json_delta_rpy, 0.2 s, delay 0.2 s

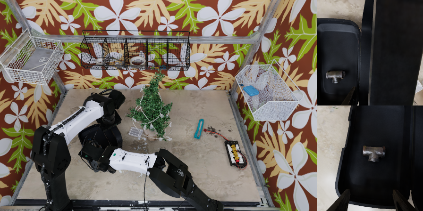R 246 197 58, 44 35 -83, 65 -76 3, 66. L 390 170 119, 23 19 -96, 58 -81 -2, 45. Camera -104 -75 877, 64 0 -77, 0 -100 0

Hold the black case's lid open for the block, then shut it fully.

{"right": {"position": {"x": -19.4, "y": -4.2, "z": 0.9}, "rotation": {"roll": 0.1, "pitch": 0.0, "yaw": 0.3}}, "left": {"position": {"x": -0.3, "y": 5.9, "z": 3.3}, "rotation": {"roll": -1.3, "pitch": -1.3, "yaw": -0.8}, "grip": 0.77}}
